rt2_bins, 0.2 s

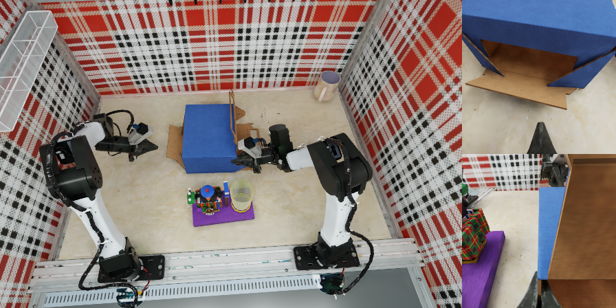R 330 -35 91, 2 97 -24, 100 -2 -1, 2. L 405 259 90, 19 -82 -54, -97 -22 0, 0. Camera -111 3 874, 51 -3 -86, -6 -100 0

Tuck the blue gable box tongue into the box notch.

0 128 128 128 128 128 128 255 126 130 126 128 128 128 255
